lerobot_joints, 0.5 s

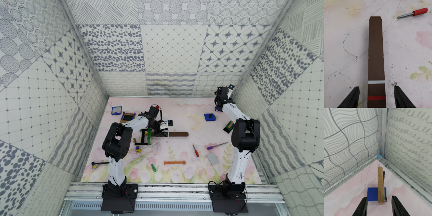R joints -2 122 98 -12 33 23, 583 -407 175, 66 -57 -49, -66 -75 -1, 34. L joints -24 112 75 -32 35 59, 350 39 72, 0 -66 -75, -100 -1 0, 52. Camera -95 65 906, 62 1 -78, 1 -100 0
{"right_j1.pos": -1.6, "right_j2.pos": 122.2, "right_j3.pos": 98.3, "right_j4.pos": -12.5, "right_j5.pos": 33.5, "right_j6.pos": 23.4, "right_grip.pos": 39, "left_j1.pos": -24.2, "left_j2.pos": 112.2, "left_j3.pos": 75.4, "left_j4.pos": -32.0, "left_j5.pos": 35.1, "left_j6.pos": 58.6, "left_grip.pos": 59}

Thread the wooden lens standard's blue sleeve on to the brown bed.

{"right_j1.pos": -4.2, "right_j2.pos": 128.9, "right_j3.pos": 104.4, "right_j4.pos": -10.9, "right_j5.pos": 31.0, "right_j6.pos": 21.5, "right_grip.pos": 38, "left_j1.pos": -23.4, "left_j2.pos": 114.1, "left_j3.pos": 70.8, "left_j4.pos": -23.5, "left_j5.pos": 37.2, "left_j6.pos": 57.9, "left_grip.pos": 59}
